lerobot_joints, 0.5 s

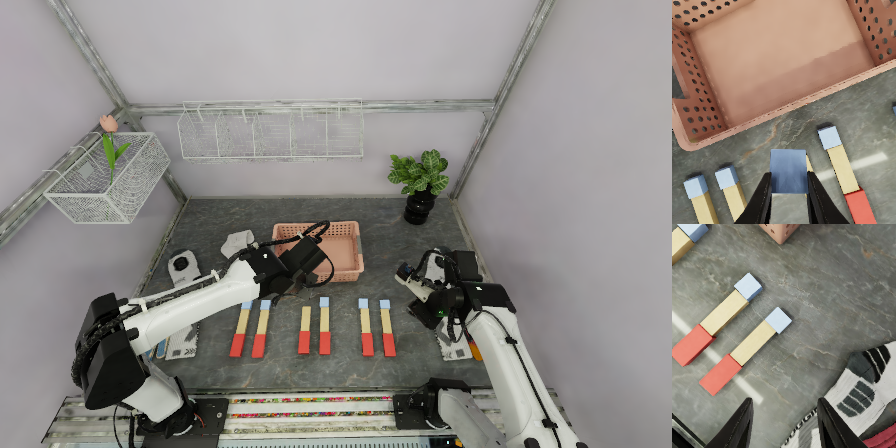R joints -5 59 48 -60 -18 -47, 216 -272 130, 33 28 -90, 69 -72 3, 48. L joints -51 98 80 -51 -17 -26, 286 26 139, 43 -9 -90, -36 -93 -9, 26. Camera -50 -63 790, 64 -1 -77, -2 -100 0
{"right_j1.pos": -5.1, "right_j2.pos": 58.9, "right_j3.pos": 47.6, "right_j4.pos": -59.6, "right_j5.pos": -18.0, "right_j6.pos": -46.8, "right_grip.pos": 51, "left_j1.pos": -51.2, "left_j2.pos": 98.0, "left_j3.pos": 80.4, "left_j4.pos": -50.9, "left_j5.pos": -16.8, "left_j6.pos": -25.7, "left_grip.pos": 27}

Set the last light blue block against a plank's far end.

{"right_j1.pos": -5.1, "right_j2.pos": 59.0, "right_j3.pos": 47.9, "right_j4.pos": -60.1, "right_j5.pos": -20.2, "right_j6.pos": -47.1, "right_grip.pos": 51, "left_j1.pos": -55.7, "left_j2.pos": 87.4, "left_j3.pos": 55.1, "left_j4.pos": -29.4, "left_j5.pos": -34.2, "left_j6.pos": -46.6, "left_grip.pos": 0}
